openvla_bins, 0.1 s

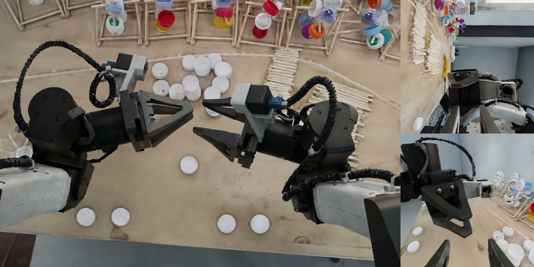R 8 -25 591, -95 -28 14, 31 -87 37, 45. L -23 -33 578, 97 -22 10, 3 -33 -94, 24. Camera 699, 0 -31 -95

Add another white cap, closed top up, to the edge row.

127 130 129 123 138 127 121 127 133 127 130 116 130 61
